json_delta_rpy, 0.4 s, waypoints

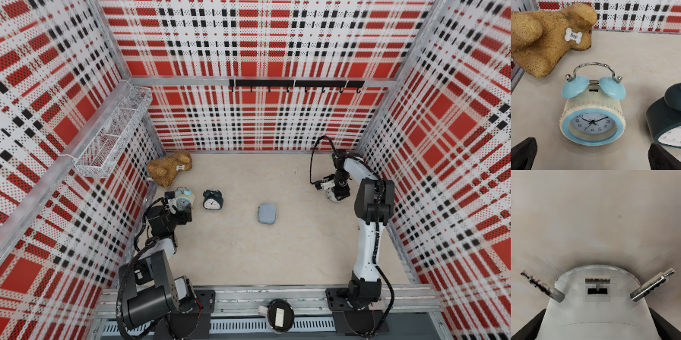R 453 -356 28, 0 -17 -99, 100 0 0, 79. L 339 381 101, 91 0 -42, 0 -100 0, 91. Camera -123 76 888, 64 -2 -77, -2 -100 2

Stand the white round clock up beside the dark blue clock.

{"right": {"position": {"x": 1.2, "y": 1.4, "z": 39.9}, "rotation": {"roll": -2.7, "pitch": -4.2, "yaw": -5.1}, "grip": 0.41}, "left": {"position": {"x": 0.4, "y": 0.2, "z": 0.5}, "grip": 1.00}}
